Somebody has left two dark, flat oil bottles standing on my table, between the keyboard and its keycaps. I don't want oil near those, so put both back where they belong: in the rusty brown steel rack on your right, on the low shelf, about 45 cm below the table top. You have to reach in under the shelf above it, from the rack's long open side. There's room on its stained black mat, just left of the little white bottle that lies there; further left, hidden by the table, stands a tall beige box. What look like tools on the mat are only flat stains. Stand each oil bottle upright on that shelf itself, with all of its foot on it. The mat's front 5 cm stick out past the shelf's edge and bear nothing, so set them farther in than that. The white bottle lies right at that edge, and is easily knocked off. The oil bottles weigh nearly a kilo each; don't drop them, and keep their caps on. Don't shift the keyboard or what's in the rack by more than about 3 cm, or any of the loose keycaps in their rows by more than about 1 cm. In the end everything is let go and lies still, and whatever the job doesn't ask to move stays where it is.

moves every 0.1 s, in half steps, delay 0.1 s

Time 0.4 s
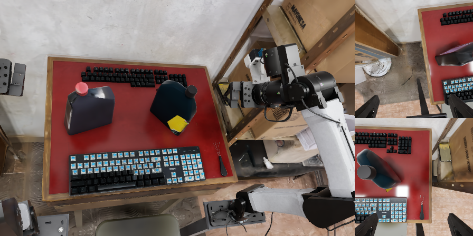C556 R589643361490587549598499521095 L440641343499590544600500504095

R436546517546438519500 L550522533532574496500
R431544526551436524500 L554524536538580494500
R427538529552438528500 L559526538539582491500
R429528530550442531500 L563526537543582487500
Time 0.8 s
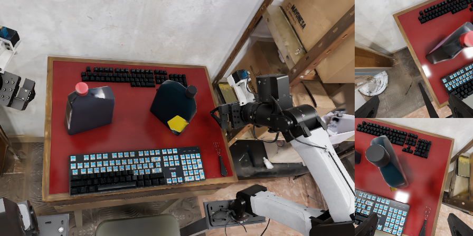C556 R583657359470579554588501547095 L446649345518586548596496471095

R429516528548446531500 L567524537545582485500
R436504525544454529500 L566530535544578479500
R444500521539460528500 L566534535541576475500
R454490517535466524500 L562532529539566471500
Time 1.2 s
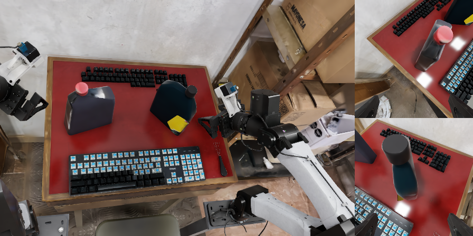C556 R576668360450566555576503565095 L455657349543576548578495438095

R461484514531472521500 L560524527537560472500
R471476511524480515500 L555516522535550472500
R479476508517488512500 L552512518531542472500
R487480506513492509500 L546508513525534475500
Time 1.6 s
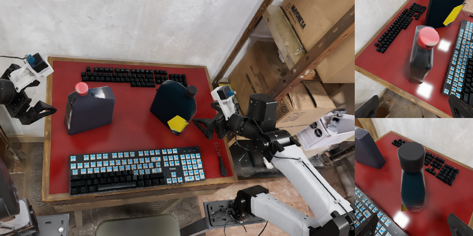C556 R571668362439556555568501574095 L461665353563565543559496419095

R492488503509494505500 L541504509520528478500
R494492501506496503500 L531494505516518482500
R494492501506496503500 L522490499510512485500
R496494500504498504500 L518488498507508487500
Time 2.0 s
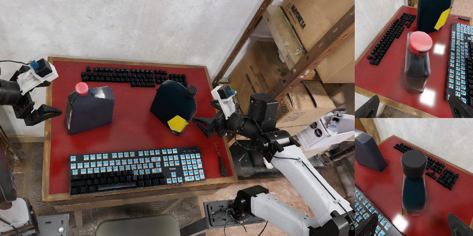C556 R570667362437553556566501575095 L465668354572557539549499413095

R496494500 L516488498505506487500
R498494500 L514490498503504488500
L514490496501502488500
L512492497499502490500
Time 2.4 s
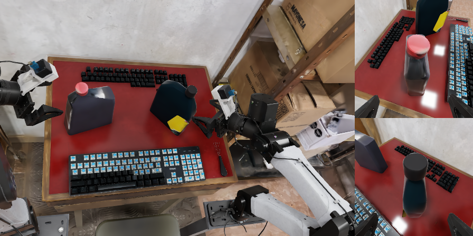C556 R570666362435552556566500575095 L466667354574555539547500412095

L508496497499502494500
L506498497
hold
hold
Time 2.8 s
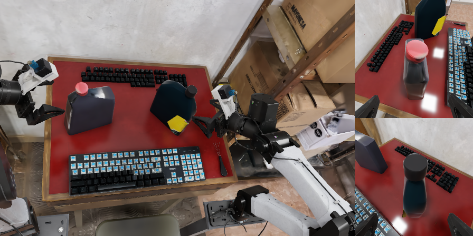C556 R570666362435551556566500575095 L467666355576552539546500411095

hold
hold
R484516516500498500500 L519512506
R465528532500496500500 L538524514
R455540543 L551534524
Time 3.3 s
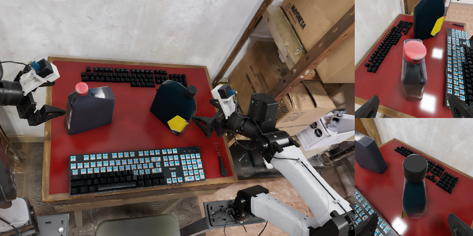C556 R569667363435551556565500576095 L469667354577552537545497411095

R451540548 L549530537504494504500
R459530545 L536522546509490505500
R461514547508506503500 L528520549511488507500
R469510542508506501500 L520514550513488509500
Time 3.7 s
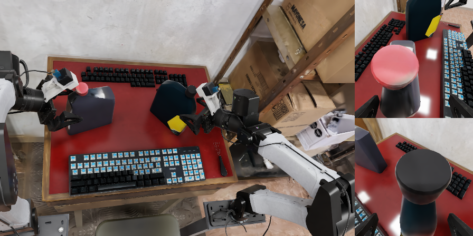C556 R561675369434554552563502578095 L479675355579552533542492410095

R472510537506506501500 L517512546513490509500
R478502533506506501500 L509508543511490509500
R481498530506504503500 L504508538511490507500
R487490526506504503460 L495506531509490507460
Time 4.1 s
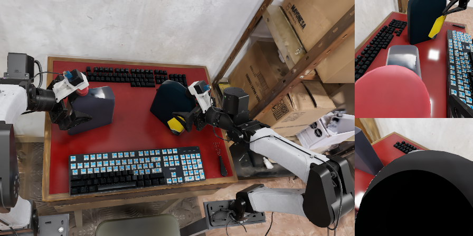C556 R558679372435554553563501577095 L484677359578551535543495410095

R492486521506504501460 L493506525507492507460
R494486515504504502460 L490502521505492507460
R493486513504502502460 L491504513502494504460
R491486511504500502460 L493502511500496504460
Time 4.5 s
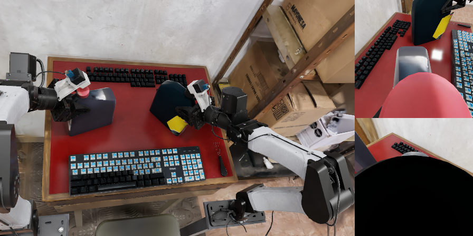C556 R557680373435553554565500576050 L484678361577552538545497411053

R491486511504500502460 L493502511502496504460
R491486511504500502460 L495502511502496504460
R493486511 L495502511502498504490
R495486509 L495502509505498506490
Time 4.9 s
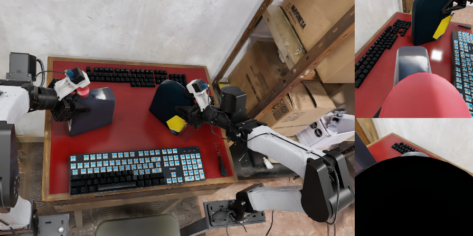C556 R557680374435554554564500576050 L484678361577552538546496411053

R486424520521498512490 L502458514516502500490
R478360533539496522490 L508414521526506495490
R476312535547496527490 L519374522533506492490
R474266535556496532490 L527336525541504489490
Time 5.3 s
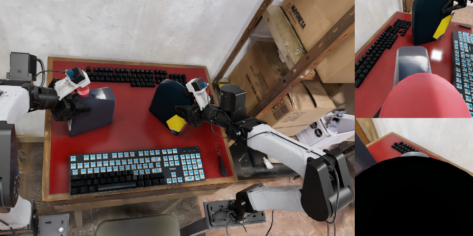C556 R556679374436555554565501576050 L484678361576553538547496412053

R487246530556500532490 L541318527545494487490
R504246520552504530490 L556304528549486484490
R536268500541514525490 L574296534552474480490
R564298481531524521490 L585298541556464476490
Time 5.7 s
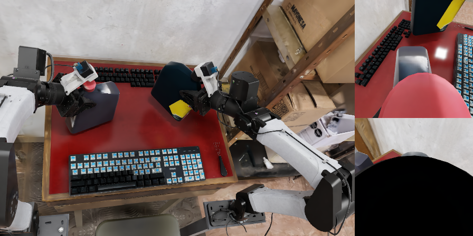C556 R556658377434546559566498575050 L489670362570556544554499416053

R592338457520536514490 L586310545553450470490
R610364443513544511490 L582314551550440464490
R619392430511548507490 L575316558550432460490
R622408424509550507490 L566306565553428456490
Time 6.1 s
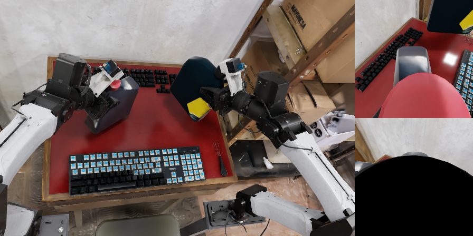C556 R569645369445548568577499563050 L504665362559557557570500428053

R612426427509548505490 L560302570557422451490
R603438434508546503490 L559304574557418449490
R583448448508538503490 L561314578552416448490
R568454460510532503490 L565316579550414446490
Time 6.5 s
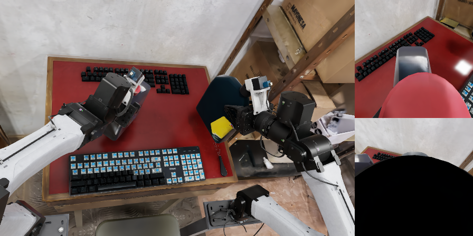C556 R586645354464558573590500545050 L516667362538560570587503451053

R542446483517522506490 L561316578552412448490
R522436501523514507490 L557324572551410450490
R508424517531508510490 L544344563549412454490
R503416524536506512490 L532366555546416459490
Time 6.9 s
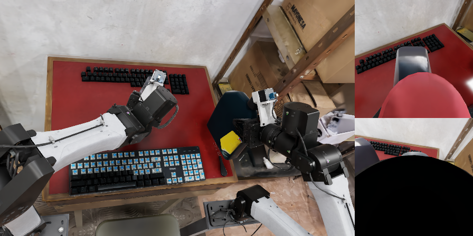C556 R593649347473566570593500536050 L530667366515558580598504479053

R499414528538504512490 L517392546542422465490
R499414528538504512490 L509410541541428471490
R499418526536504512490 L498428536539442475490
R497432527531502510490 L492440533538454480490
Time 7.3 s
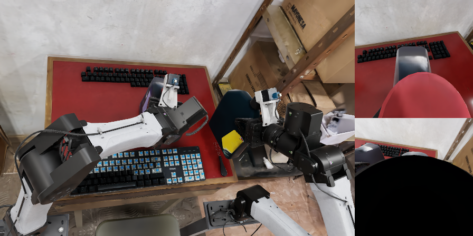C556 R594646347473563573594500535050 L539672368495556582600503504053

R493448527525502509490 L485446528534466482490
R491462525519500506490 L483448528533474486490
R490470521515498504490 L489464523523482491490
R492476519513500505490 L488482519518486496490
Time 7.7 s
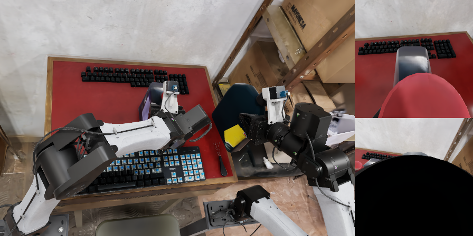C556 R594641349473557578594499533050 L539677368489555583599501512053

R493478513511500505490 L487498514510490501490
R493484509508498503490 L485512506504494504490
R497492506 L485510506503494506490
R498496504 L484510504501494506490
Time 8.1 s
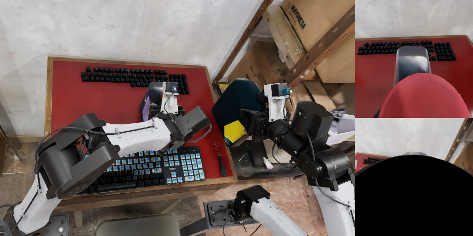C556 R593639350472553580594499533050 L539677369488553584599499514053

R498496502 L484508504501496506490
R498496502 L484508504501496506490
R496496502 L485508506499496506490
R498496502 L484506504499496506490
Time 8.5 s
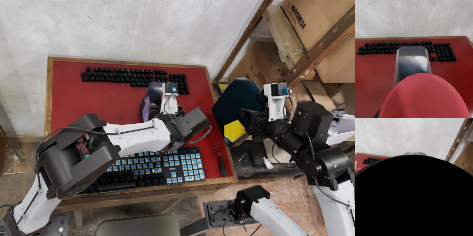C556 R593639350472554580594499533050 L539677369488552584599499515053

R498496502 L486506504499496506490
R498496502 L486506504499496506490
R498496502 L486506504499498506490
R498496502 L486506504499498506490
R498496502 L488506503499498506490
R498496502 L488506503499498506490
R510486481 L488504501499498506540
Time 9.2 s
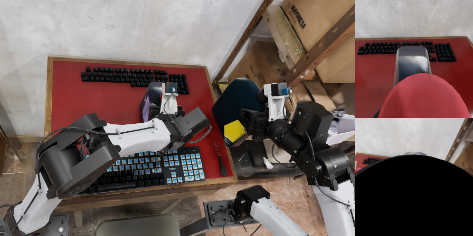C556 R593639350472554580594499533050 L539677369488552584599498515053

R520478461502502502490 L490504499499498506540
R546464430502512500490 L495500494498500504535
R570456407500520500490 L513488488
R597460396496544498490 L525472475505504491500
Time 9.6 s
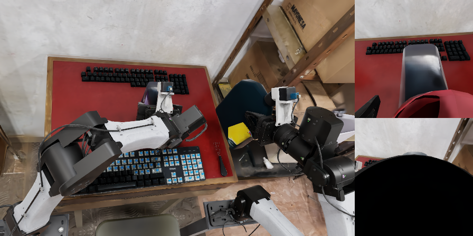C556 R597634345473550583595500531050 L534680370481553582598507518093

R610474393490560497490 L530464464505504489500
R594498405484566498490 L534448446507504487500
R586522424478574503490 L542434429506504483500
R592536441478590504490 L539408405508504479500
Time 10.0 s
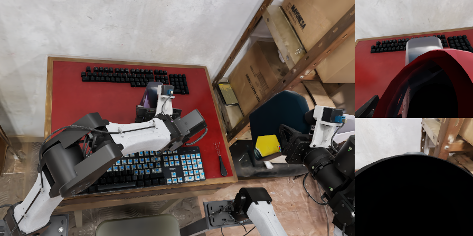C556 R613623330501543590600499500050 L534681366478554581598513518094

R581534448480582504490 L532384392509504475500
R567526456487572506490 L483368391505504473500
R566520464491570507490 L438368398501506474500
R585522468494576505490 L388388420495506476500
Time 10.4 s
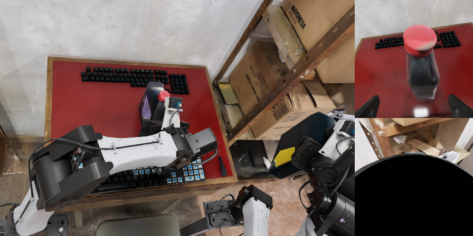C556 R628626321544549575586499450050 L535671351482554582598511514094

R598528473494578505490 L358416440490506481500
R625552484495570507490 L354442458488510481500
R646566493497566506490 L357458468488512485500
R655588514498542502490 L364466473492516485500
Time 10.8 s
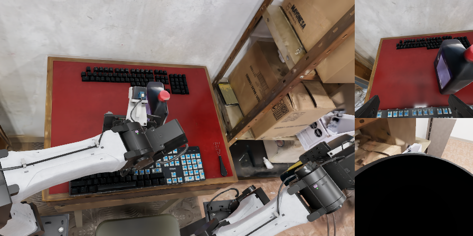C556 R643631314573551546554499416050 L509657344483557580598507516094

R650598529500526500490 L372468476494518487500
R635606539504514498490 L381472477500518486500
R620606543504506496490 L391472480506518485500
R602612551504498496490 L411474480511518487500
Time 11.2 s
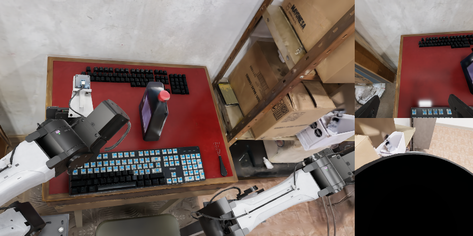C556 R664651318574558534542499409050 L479655340480561577598508520094

R591618552502492498490 L428472486517518488500
R577626554500488502490 L455470491521520488500
R564630553498484504490 L471468497523520489500
R555630554497480506490 L494464505525522489500
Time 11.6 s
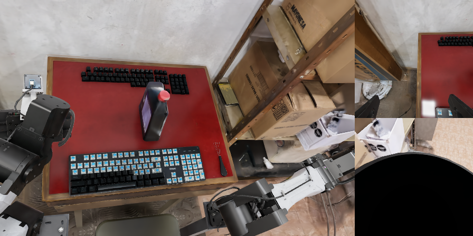C556 R677676325568565533544499410050 L458655335475561576596508525094

R549634555497476506490 L507462509527522489500
R539638556497474506490 L524462515525522489500
R531644557496472504490 L532460518525522487500
R523646558496472502490 L537458520525520487500
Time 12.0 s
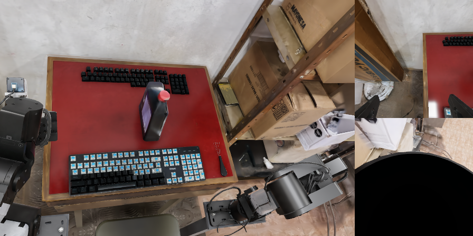C556 R684702331558574535552500415050 L453655334476560577597508524094

R519646558498470502490 L535456520525516487500
R517644562502470498490 L532456518525514487500
R518640566504470496490 L532456518525514487500
R525634578509468489490 L526460517523510489500
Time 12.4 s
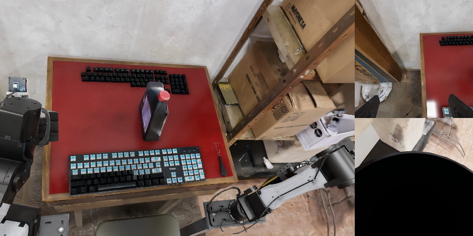C556 R687730338548579538562499422050 L454655334480559578598506521094

R528626587514468484490 L520468514519508492500
R524624590520470482490 L511478511513504494500
R512628587522470483490 L505488507506500497500
R495626583522472485490 L500496504
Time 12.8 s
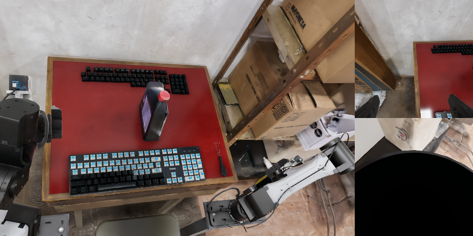C556 R695754351549573548572498430050 L457650336485552584599501517094

R485622576523472489490
R476602567521476492490 L496502500
R473586562519478494490 L496502498
R471562550516482496490 L496500498
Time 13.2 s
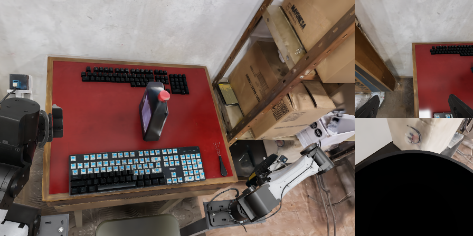C556 R698775363550563560578497438050 L457650336486552584599500516094

R471548542514484498490 L496500498
R468528522510488503490
R469516508507492507490
R468510498503494510490
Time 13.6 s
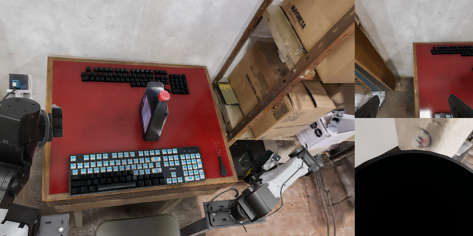C556 R698781370550556566582496442050 L457650336485552584598500517094

R467510496501494510490
R467510496501494510490
R467512496501494510490
R469512493499494510490
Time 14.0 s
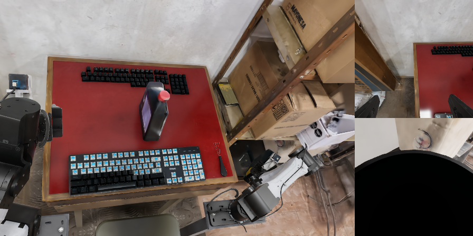C556 R698781370549555567582497443050 L457650336485552584598501518094

R473512493499496508490
R479510494499498506490
R490506497
R496502500
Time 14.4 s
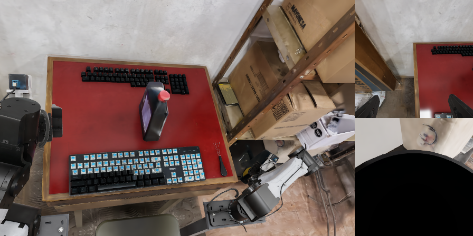C556 R694782369546557568583500444050 L457650336485552584598501518094

hold
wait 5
R514500515502498498490
R524502530504498496490
R543504556505496493490
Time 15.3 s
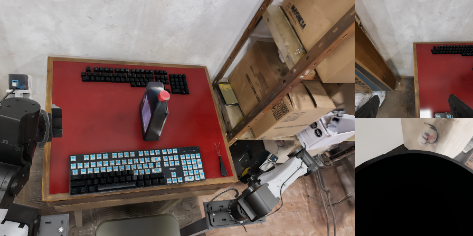C556 R694782370546556569583500445050 L457650336485552584598501518094

R550510571505494493490
R556516580504494498490
R556522582500496500490
R551528579496496504490
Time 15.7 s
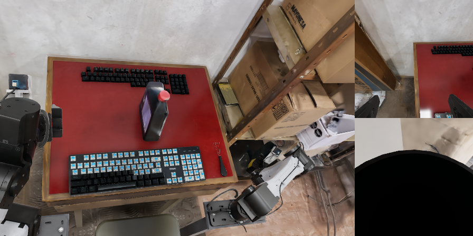C556 R704781383548548574585497447050 L457650336485552584598501518094

R549532575495498507490
R544532565493500507490
R545532559493502507490
R542534552493504507490
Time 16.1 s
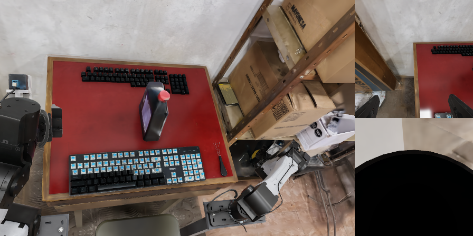C556 R711783397545546577587497451050 L457650336485552584598501518094

R541532546493504505490
R534536532493506505490
R527540521493506505490
R517546506493506505490
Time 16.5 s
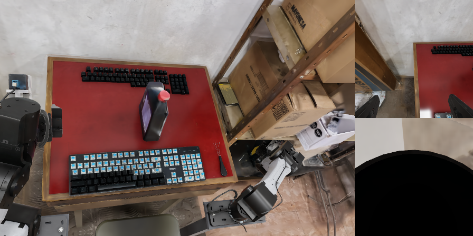C556 R715789404544547577587497452050 L457650336485552584598501518094

R510548497491506507490
R507542493491506507490
R509534495493504505490
R512520499494504503490
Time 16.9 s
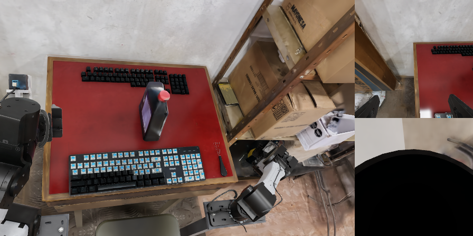C556 R714796403543549576587499451050 L457650336485552584598501518094

R507520493492504503490
R503522490491504505490
R503522490491504505490
R505522489491504505490
R505522489491504505490
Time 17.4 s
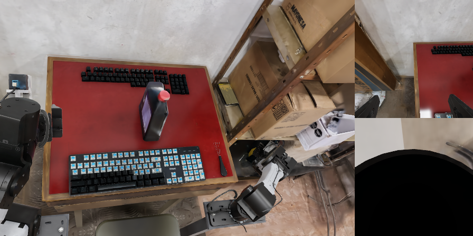C556 R715796404544548576587499451050 L457650336485552584598501518094

R503520490491504505490
R501520488491504505490
R498520486491504505490
R497520488491502505490
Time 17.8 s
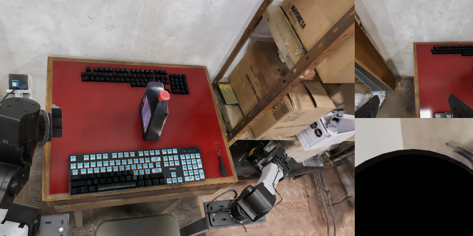C556 R715796405543548576587499451050 L457650336485552584598501518094

R497520488493502505490
R497518488492502503490
R496518486492502503490
R495518489492502503490
